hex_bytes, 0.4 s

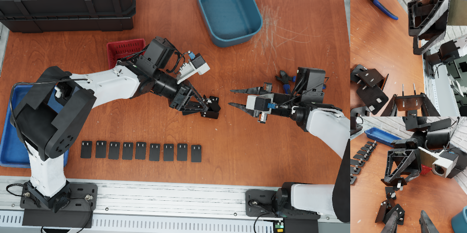R 169 741 253, -94 25 23, 12 -40 91, 31. L 85 767 241, 87 35 -35, 5 -77 -64, 28. Camera 855, 2 96 26, 100 -2 0

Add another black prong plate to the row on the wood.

8067FD8867F5887773AEE7FF82881176A8996EFC37
